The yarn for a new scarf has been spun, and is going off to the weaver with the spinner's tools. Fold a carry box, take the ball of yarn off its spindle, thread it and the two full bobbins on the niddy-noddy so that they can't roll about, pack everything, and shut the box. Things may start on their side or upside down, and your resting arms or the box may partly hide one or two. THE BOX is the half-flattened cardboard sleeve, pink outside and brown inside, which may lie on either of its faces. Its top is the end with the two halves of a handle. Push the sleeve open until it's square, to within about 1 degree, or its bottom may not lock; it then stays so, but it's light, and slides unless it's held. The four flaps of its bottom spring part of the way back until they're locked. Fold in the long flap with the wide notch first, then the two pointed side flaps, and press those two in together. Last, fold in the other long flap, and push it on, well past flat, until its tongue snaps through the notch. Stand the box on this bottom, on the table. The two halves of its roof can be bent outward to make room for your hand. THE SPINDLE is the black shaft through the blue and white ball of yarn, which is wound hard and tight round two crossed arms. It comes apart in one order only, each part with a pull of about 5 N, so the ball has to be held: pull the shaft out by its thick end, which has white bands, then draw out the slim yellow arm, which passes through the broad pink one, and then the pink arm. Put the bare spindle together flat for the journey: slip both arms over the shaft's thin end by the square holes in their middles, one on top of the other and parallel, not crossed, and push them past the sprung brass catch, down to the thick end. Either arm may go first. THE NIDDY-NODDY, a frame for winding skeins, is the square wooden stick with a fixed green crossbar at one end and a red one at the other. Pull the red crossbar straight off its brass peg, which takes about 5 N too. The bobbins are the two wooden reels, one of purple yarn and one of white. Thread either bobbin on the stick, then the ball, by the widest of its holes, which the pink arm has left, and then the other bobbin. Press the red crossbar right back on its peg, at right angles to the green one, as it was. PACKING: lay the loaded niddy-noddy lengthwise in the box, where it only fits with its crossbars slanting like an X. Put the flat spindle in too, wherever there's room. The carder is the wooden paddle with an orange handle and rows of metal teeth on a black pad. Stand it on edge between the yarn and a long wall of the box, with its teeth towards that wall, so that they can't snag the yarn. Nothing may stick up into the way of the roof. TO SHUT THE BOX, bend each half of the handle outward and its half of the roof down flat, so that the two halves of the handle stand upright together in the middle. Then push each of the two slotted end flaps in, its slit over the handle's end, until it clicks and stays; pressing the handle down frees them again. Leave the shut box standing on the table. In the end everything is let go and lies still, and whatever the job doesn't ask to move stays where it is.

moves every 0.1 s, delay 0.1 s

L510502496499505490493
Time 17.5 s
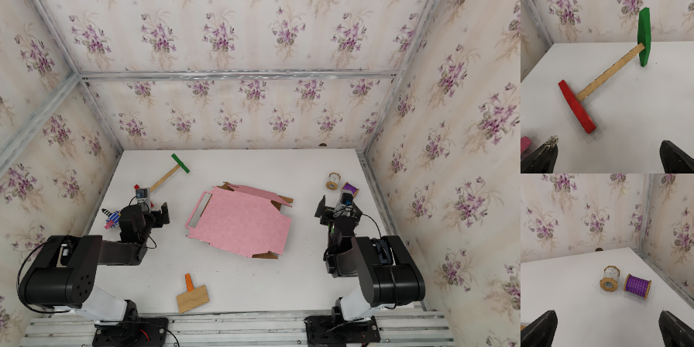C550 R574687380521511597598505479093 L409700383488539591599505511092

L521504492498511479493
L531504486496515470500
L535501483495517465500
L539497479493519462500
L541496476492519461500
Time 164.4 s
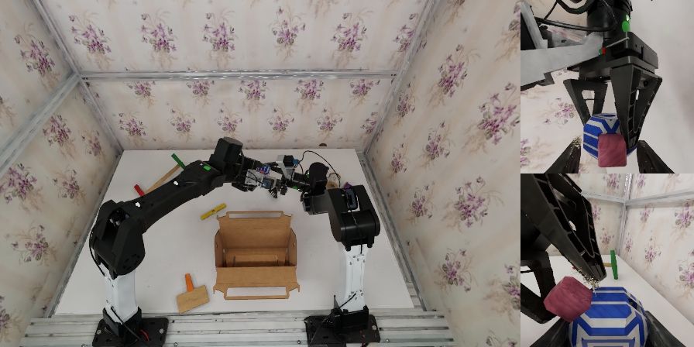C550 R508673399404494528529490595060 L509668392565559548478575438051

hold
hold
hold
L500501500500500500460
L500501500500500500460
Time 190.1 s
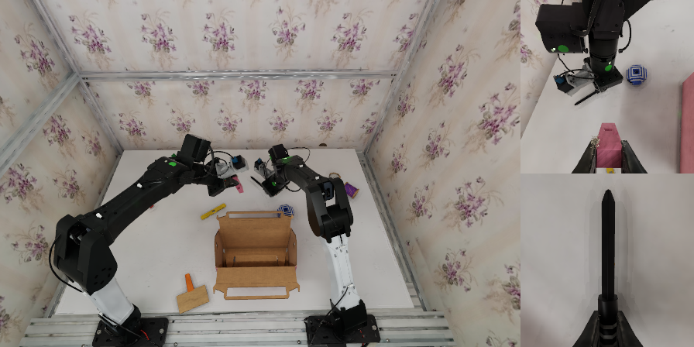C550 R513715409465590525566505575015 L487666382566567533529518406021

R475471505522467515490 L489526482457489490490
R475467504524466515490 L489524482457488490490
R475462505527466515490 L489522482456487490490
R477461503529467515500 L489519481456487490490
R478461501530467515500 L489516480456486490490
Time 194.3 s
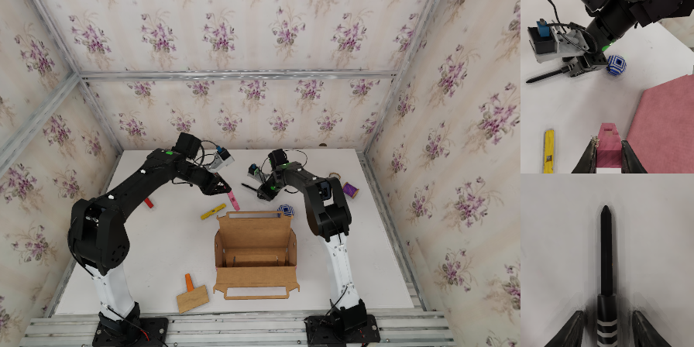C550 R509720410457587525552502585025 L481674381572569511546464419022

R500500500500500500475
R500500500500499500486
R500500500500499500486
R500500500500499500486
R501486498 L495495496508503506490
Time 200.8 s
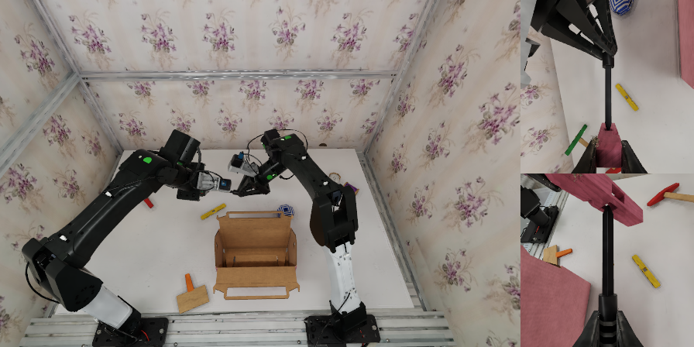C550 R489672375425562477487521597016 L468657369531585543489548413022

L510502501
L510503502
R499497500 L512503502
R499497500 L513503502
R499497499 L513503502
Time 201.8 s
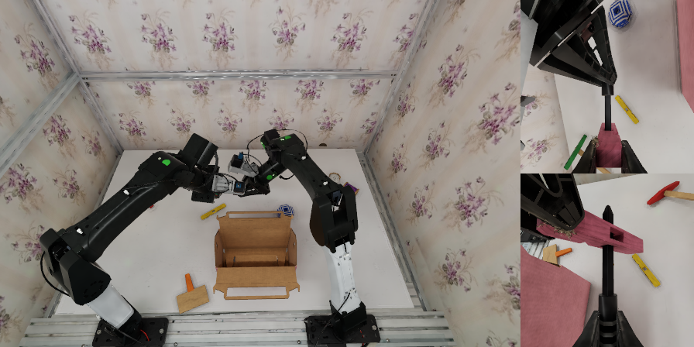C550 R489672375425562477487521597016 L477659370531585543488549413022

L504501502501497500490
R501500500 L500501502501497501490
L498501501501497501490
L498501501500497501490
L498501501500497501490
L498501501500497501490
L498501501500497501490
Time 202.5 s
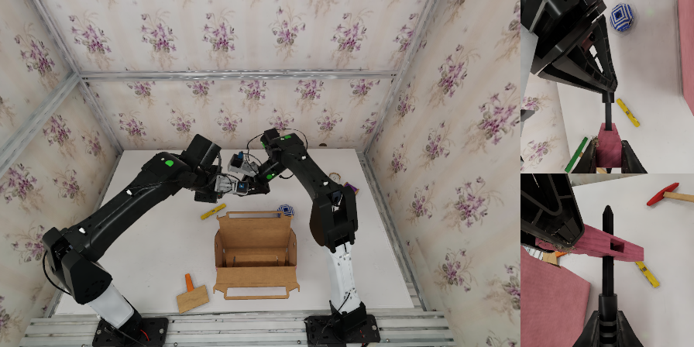C550 R489672375425562477487520597016 L479659370532584544489549414022

L498501501500497501490
L498501501
L498501501
L498501501
L498501501
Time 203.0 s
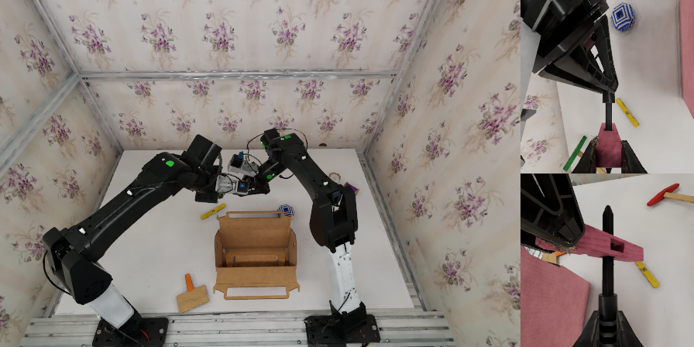C550 R489672375425562477486520597016 L479659370531584544491549413022

L498501501
L498501501
L498501501
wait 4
L500501499500501501518
L500501499500501501518
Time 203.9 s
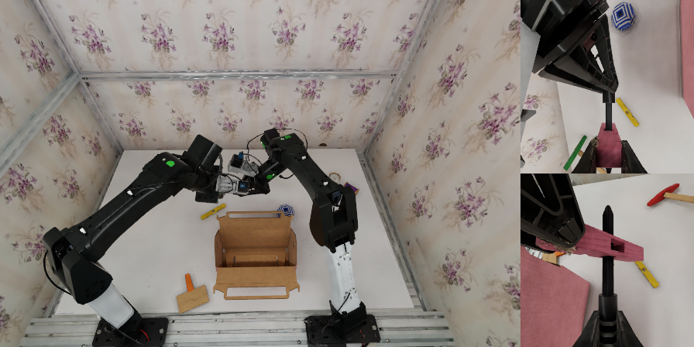C550 R489672375425562477486520597016 L479659370531584544491549413022

L500501499500501501516
R500502502 L501499498
R500503504 L502498497
R500504504 L502498497
R501503504 L496483488
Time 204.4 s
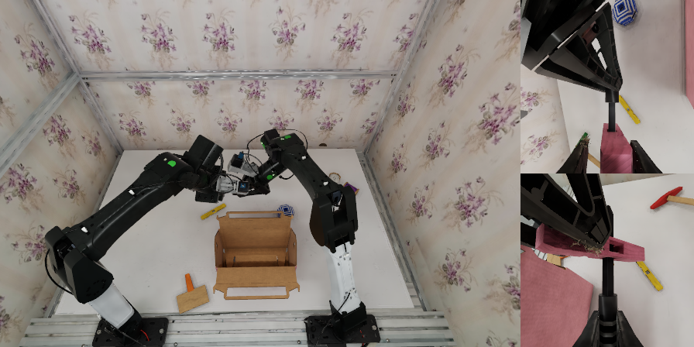C550 R489671374424560475485521597016 L478660371528585545490549414038

R501504504 L490468480
R509502505501506495490 L489464479
R517500505501510493490 L489468479
R535495505501519488490 L490480483
R552485506502527485490 L493490487
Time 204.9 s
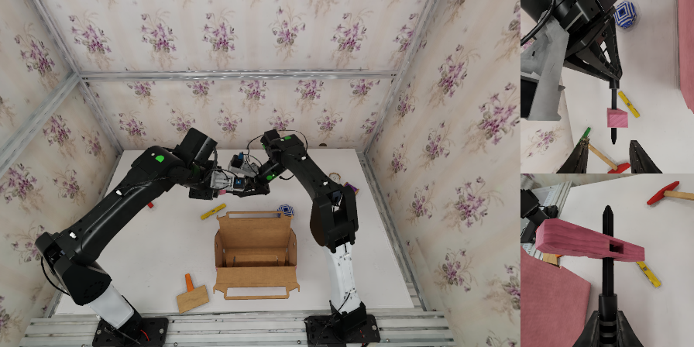C550 R491675375426564478492524597016 L476651367529584545490550414038

R563476507505534484490 L496496492498499499507
R566474507507537484490 L497497495499499498507
R560482505506535486490 L496516509493491497500
R553490505504533488490 L494535522487483495500
R535496506503524491490 L491554532481477495500
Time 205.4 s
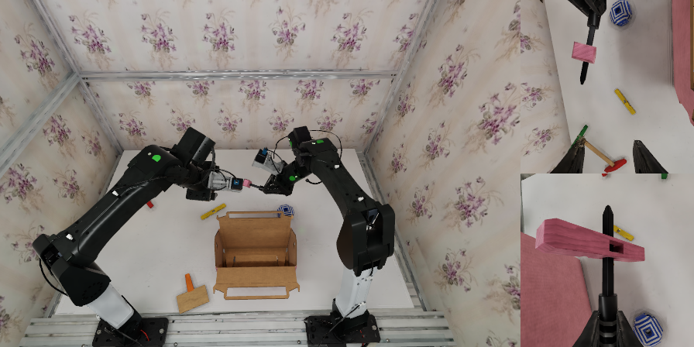C550 R514667375436576509534518593016 L474653367527586543494546411044

R521499505502515494490 L489567537478473495500
R510498505503508497490 L487570533478471494500
R507498503503505498490 L486567529479470493500
R506498501503504498490 L483566525480470493500
R506496501503503499490 L481567523480469493500
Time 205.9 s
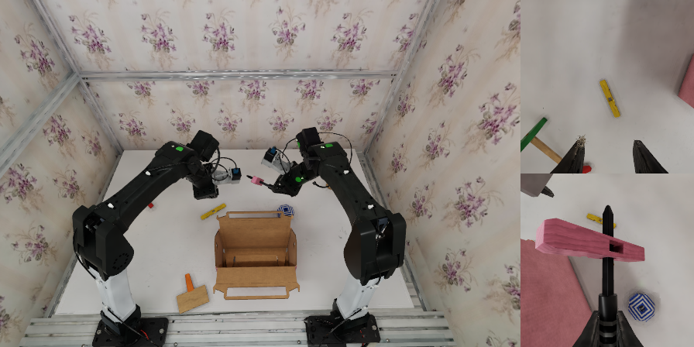C550 R518668376441579515544516588016 L467679381517595526527520406044

R505495500503502499490 L478570518480468494500
R503495500 L476571515480468494500
R502497501 L484550507485477495500
L493528502491485496500
L501509498496493497500
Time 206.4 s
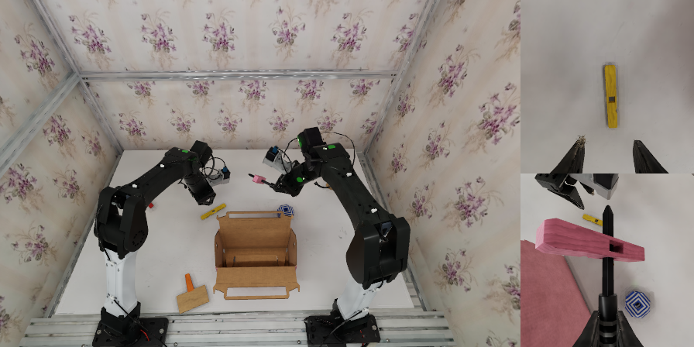C550 R519666376442579519546513588016 L458701388514598511557501418044

L504503497498496497500
L503503496498497498500
L502503496498498498500
L501503496
L501503496
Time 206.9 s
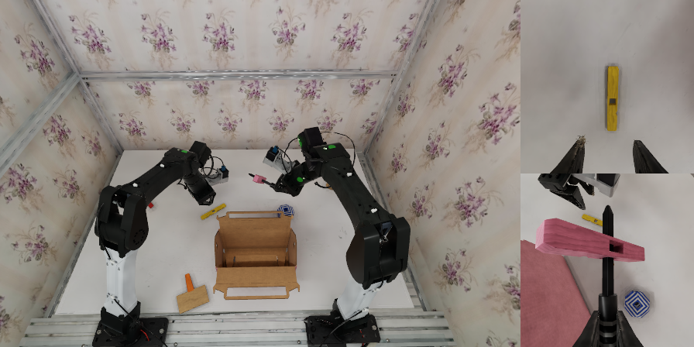C550 R519666376442579519546513588016 L458701388516598510560499420044

L500502497
hold
hold
hold
hold
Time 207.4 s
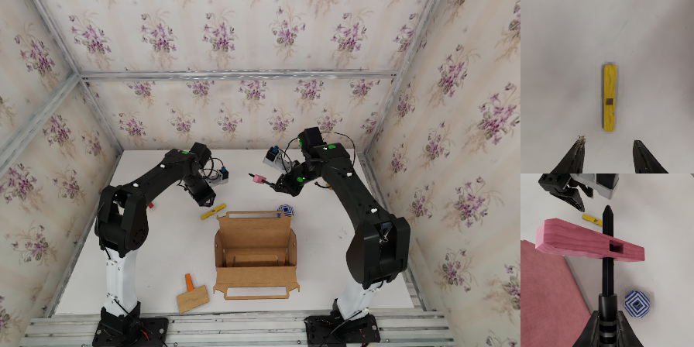C550 R519666376442579519546513588016 L458702387516598509560497420044

L502514500
L504527501
L505535501501501500500
L506526504
L507524507
L507524508
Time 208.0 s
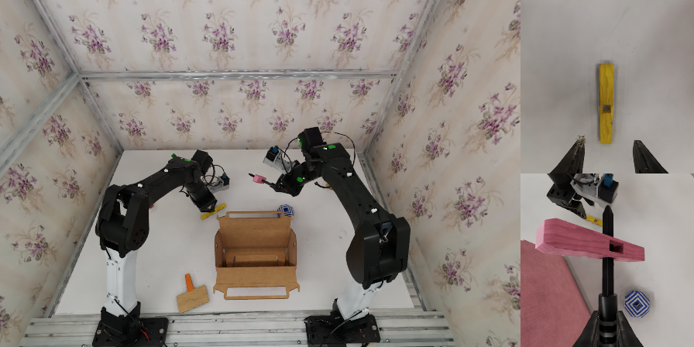C550 R519666376442579519546513588016 L459710386516598509559498420044

L506525506
L504521503
L503519502
L503516502
L503517501
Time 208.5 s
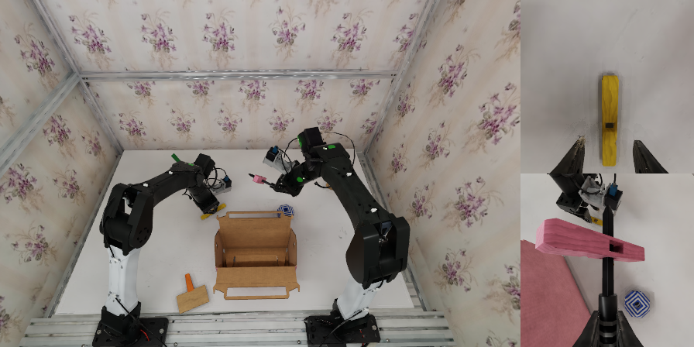C550 R519666376442579519546513588016 L460715388517598511559499420044

L503519500
L503519500
L503519501
L502516500
L501513500
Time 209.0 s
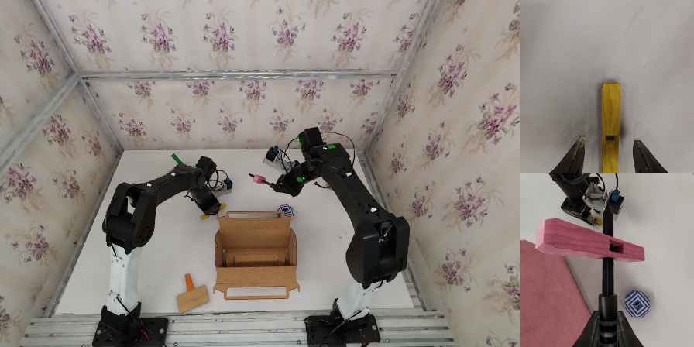C550 R519666376442579519546513588016 L461719388517598511559499420044

L501510499
L501509499
L501509499
L501509498
L500508499
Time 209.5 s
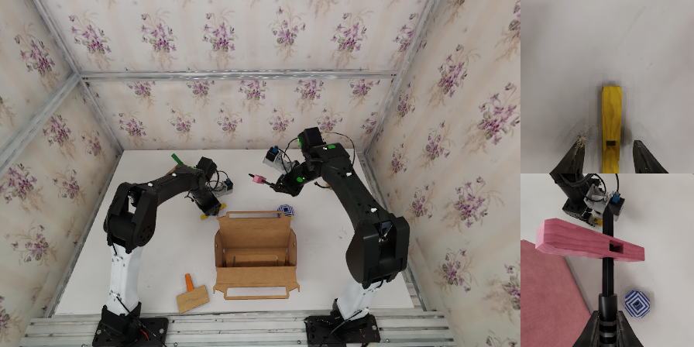C550 R519666376442579519546513588016 L461720388517598510559498420044

L500504500
L500503500
L500503500
L500503500
L500503500
L500503500
L500503500
L500503500500500500460
L500503500500500500460
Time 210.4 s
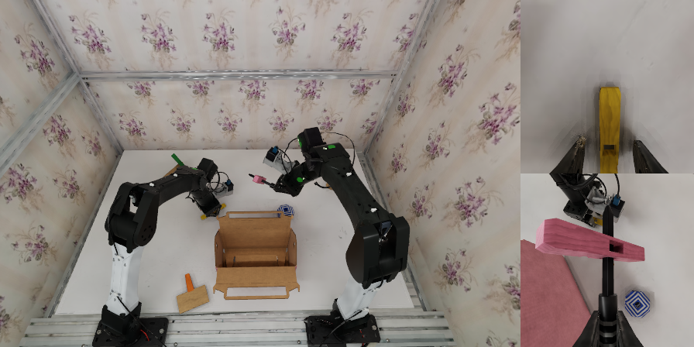C550 R519666376442579519546513588016 L461721389516598512559500420026

L500502498499500499474
L499502495498500500485
L499503494497500500485
L499502495498500500485
R495500497501488504490 L499487495
R490500494502477509490 L499471495498501499490
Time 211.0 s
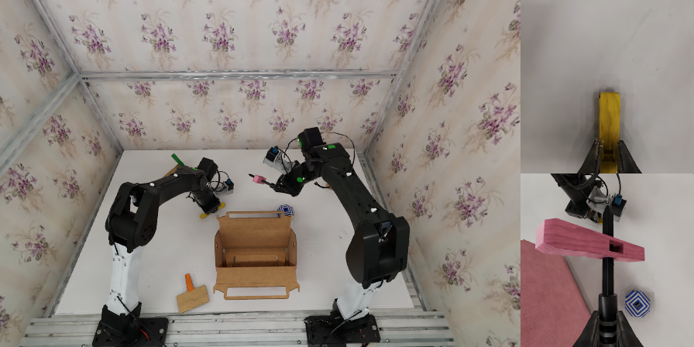C550 R519666376441579518545514588016 L462721390517598513559500420015

R486497492505469514490 L504457494500505495490
R484494490508465518490 L509443497504510491490
R484487488511465522490 L518433500510517485490
R484482490514466526490 L524421502515523480490
R486479492515470528490 L527414502520528476490
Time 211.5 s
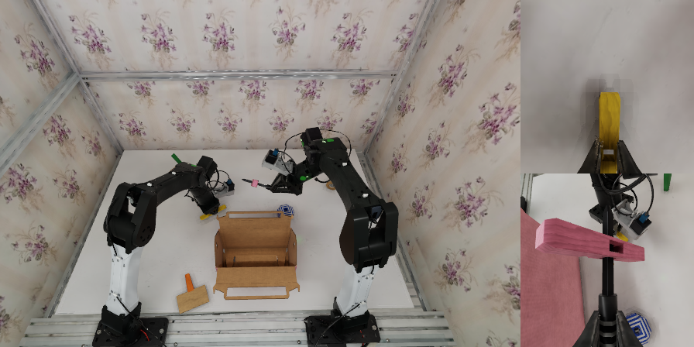C550 R515666376424565498507511599015 L465713384525597505550491414015

R488477493516474530490 L529412501522530474490
R491481493511482523490 L528413497524532473490
R494485492507489515490 L525414494525532474490
R495488492503494509490 L522413491527531474490
R496490492501497505490 L520412488529531473490
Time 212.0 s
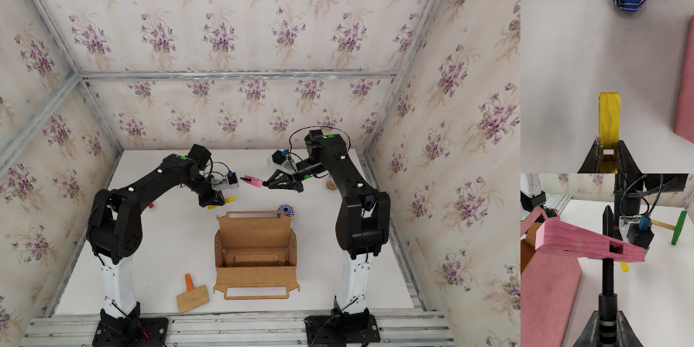C550 R513663376413548489485496599016 L475692381553584506516498401015

R498493494499498504490 L518410484532531473490
R498494494498499503490 L516411481533530473490
R498495495 L513412477535529473490
R499497497 L511412474536529473490
R499498498 L508415472536527474490
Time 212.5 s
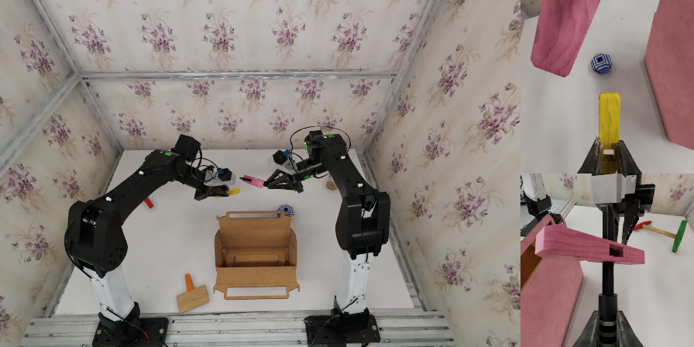C550 R512661375411545487484496599016 L482669374577563505485525404015

R500499498 L506417471536526475490
R500499499 L513437477531520479490
L520455484526515483490
L516468490519510488490
L510471494515506491490
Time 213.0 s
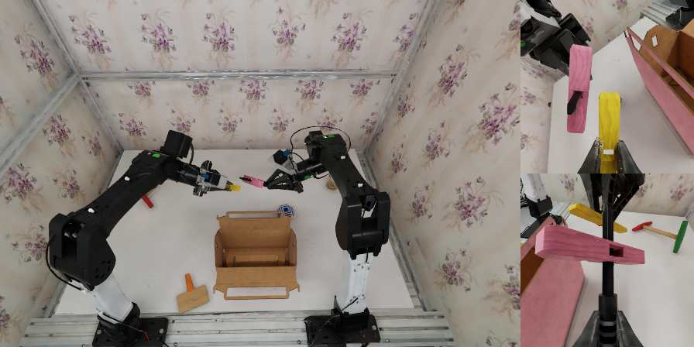C550 R512661375411544487484497599016 L487657368589546500474550418015

L503470497513504493490
L499473497511502494490
L499474496510502494490
L499474497510502494490
L498476496509502495490
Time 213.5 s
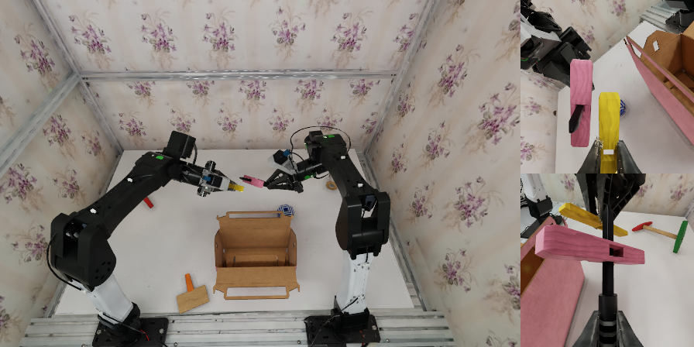C550 R512661375411544487484497599016 L489654368590543500474556421015

L498481496507501497490
L498489497504500498490
L499496500
L499502502
L500504501
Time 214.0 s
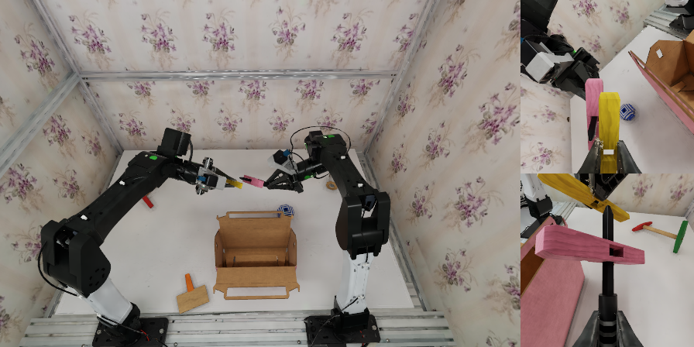C550 R512661375411544487484497599016 L488648367592539501475563426015

L500505501
L500504501
L500504501
L500503501
L500503501
L500502501
L500502501
L500502501
L500502501
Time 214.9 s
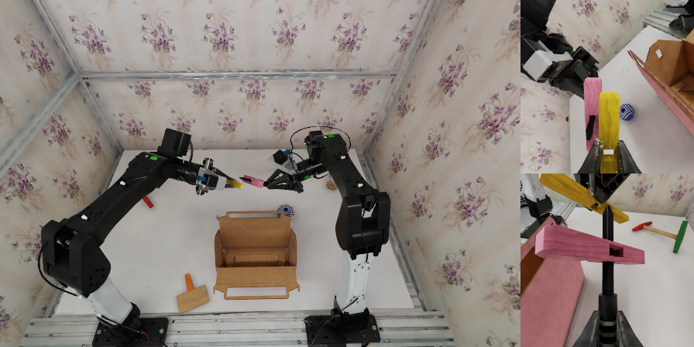C550 R512661375411544487484497599016 L488649367592539501475562426015

L500502501
L500501501
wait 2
L502497504
L505493507500501499490
L507489509
L508485510500502498490
L506488505
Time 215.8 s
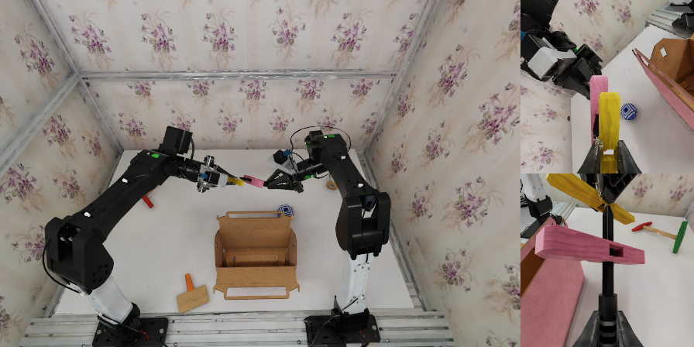C550 R512661375411544487484496599016 L490647370592539502475562426016

L504492501
L502496498498502499490
L502496497498502499490
L502496498498502499490
L502495498
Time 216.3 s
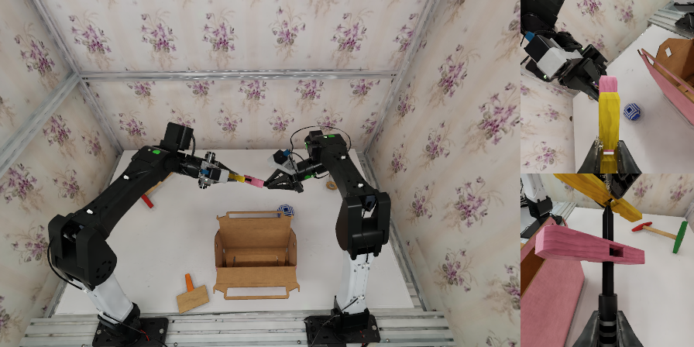C550 R512661375411544487484496599016 L490646371592539502475562426016

L502495498
L502497497
L501498497
hold
hold
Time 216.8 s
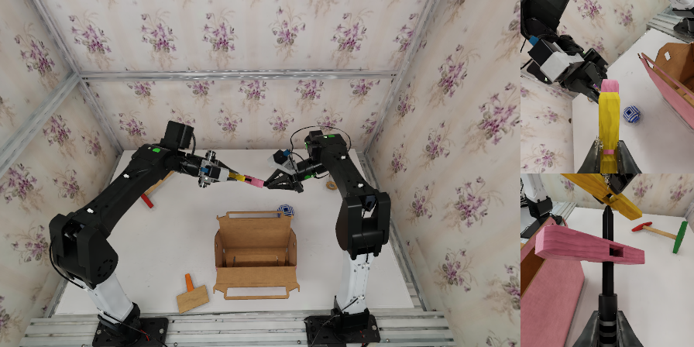C550 R512661375411544487484496599016 L490645370593538500475561425016

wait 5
L503502501
L506504501
L509506502
L509508504
L509511506
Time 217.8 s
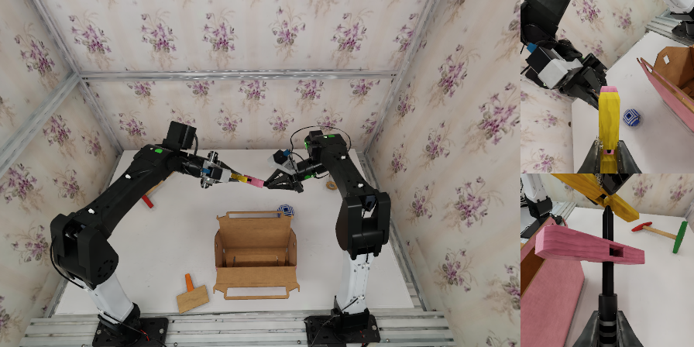C550 R512661375411544487484496599016 L493645369593537498474562426016

L509513507
L513516507
L516519506499498502490
R496497498 L518522506499498502490
R493495496500498503490 L520523504499499503490
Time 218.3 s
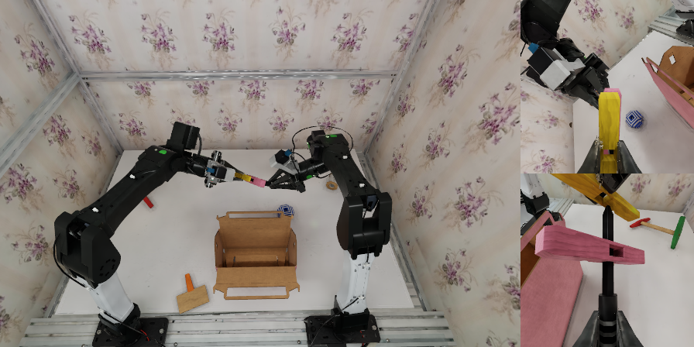C550 R515662376412547489486496599016 L495646371593537500476562425016

R489491495500497505490 L521525503499500503490
R486487493500496507490 L523527502499500503490
R482483491501495509490 L524529501499501503490
R478480489501495511490 L526531500498501503490
R475476488501494512490 L528534500498502503490
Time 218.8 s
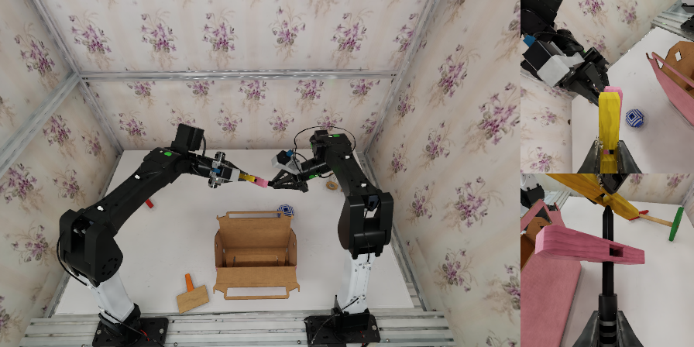C550 R517664377414551491488496599016 L497648372593538502476561424016

R472473486501493514490 L530536499498502503490
R469469483501492516490 L532538497498503504490
R465465482501491518490 L534539496498503504490
R462461480501490520490 L535539495498504504490
R459457479501490522490 L536540494498504504490
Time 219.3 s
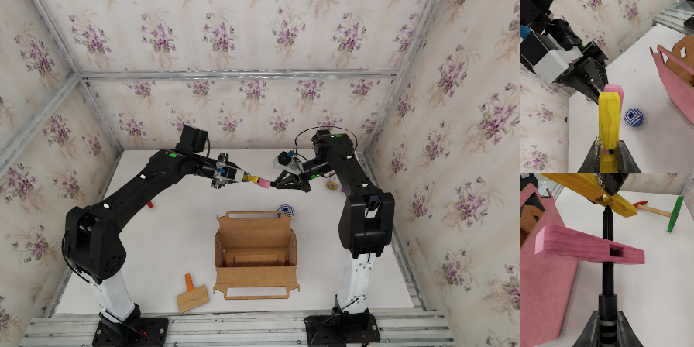C550 R520666379417555493490496599016 L499652374592539502477558422016

R457456478501489524490 L534537493499505503490
R455454477500489525490 L533534493500505503490
R456456478500489524490 L531529492501505502490
R458459479500490523490 L529525492501505502490
R461463480499490522490 L528521492502505501490
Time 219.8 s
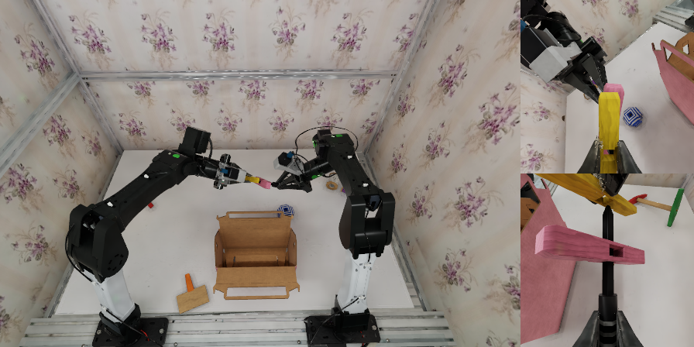C550 R521667379418557494490496599016 L500653375592540503477557421016

R463466481499491521490 L527517492503505500490
R464468482499491520490 L526515492504505500490
R464468482499491520490 L526515492504505500490
R466470483498492519490 L525512492504505499490
R467473484498492518490 L524510492504505499490
R469475485498492517490 L523508492505505498490
R470477486498493516490 L523505493505505498490
R470478486498493516490 L522505492505505498490
R470478486498493516490 L523505492505505498490
R470478486498493516490 L523505492505505498490
R470478486498493516490 L523505492505505498490
R470478486498493516490 L523505492505505498490
R470478486498493516490 L522505492505505498490
R470478486498493516490 L522505492505505498490
R470478486498493516490 L522505492505505498490
R470478486498493516490 L523505492505505498490
R470478486498493516490 L514500491505505498490
R470478486498493516490 L505495489505505498490
R470478486498493516490 L497490488505505498490
R470478486498493516490 L489485486505505498490
R472478486498493516490 L482480485504505498490
R476480488498494515490 L478478486504504498490
R482482491498495513490 L477480487504503498490
R488486494498497510490 L477484489504501499490
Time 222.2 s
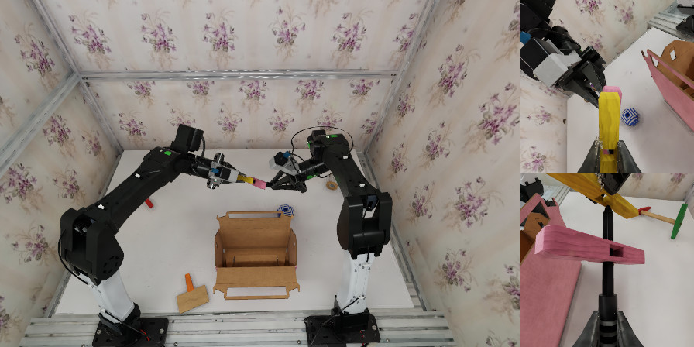C550 R514664376414550489485496599016 L494648371592538499475559423016

R494490497499499507490 L481490491504500500490
R499494501500500504490 L485498492
R503498503 L489504491
R505503504 L490507490
R506504505501502497490 L490508489
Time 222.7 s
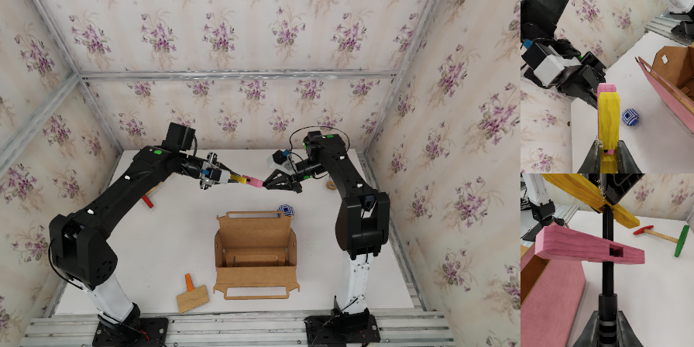C550 R511660374411542485482497598016 L491646368593537499474562426016

R505504505501502497490 L490509490
R506504506501502497490 L490511489
R505503506501502498490 L491511489497499502490
R504502505 L492509490498499502490
R502504501 L494504494
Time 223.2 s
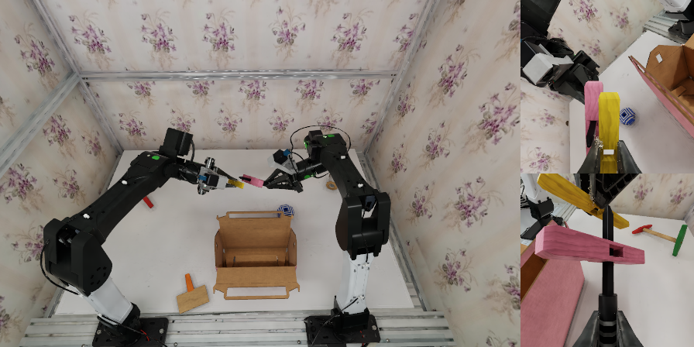C550 R512660375411543488484495599016 L490649366593537499474561425016

R500505499 L494500495
R500505498 L494499496
R500505498 L494499496
R500505498 L495498497
R500505498 L496499499
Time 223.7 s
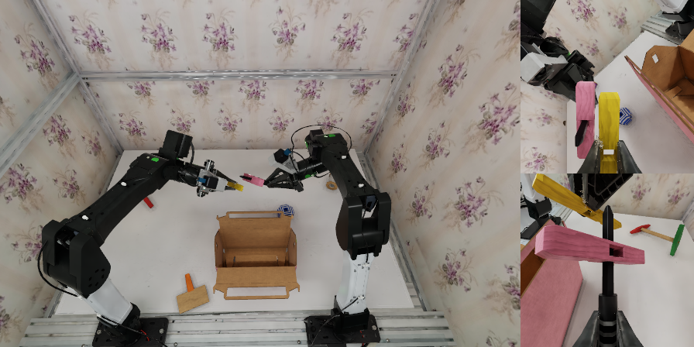C550 R512660375411543488484495599016 L489648364593537499474561426016

R500504498 L497501501
R500504498 L498503502
R500504499 L499503502
R500503499 L500502502
R500502499 L500501502
